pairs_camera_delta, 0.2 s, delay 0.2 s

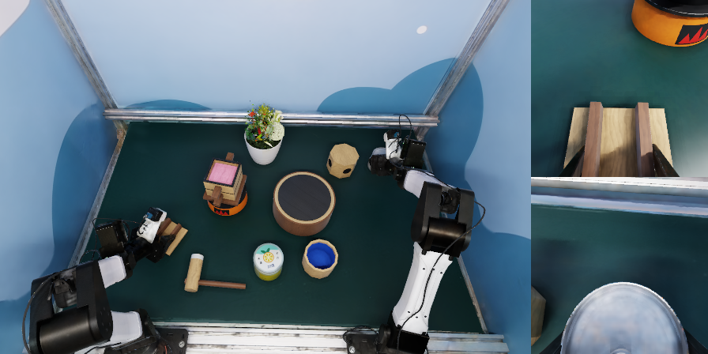R 409 -61 1079, -8 -28 96, 100 -8 6, 73. L -307 175 936, 37 -20 91, 88 40 -27, 50. Camera 901, 1 -56 -83

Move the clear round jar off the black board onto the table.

R: position x=+0 y=+3 z=+2 rotation rx=-0.3 ry=+0.0 rz=+0.0 grip=-42 | L: rotation rx=+0.1 ry=+0.0 rz=+0.0 grip=-42
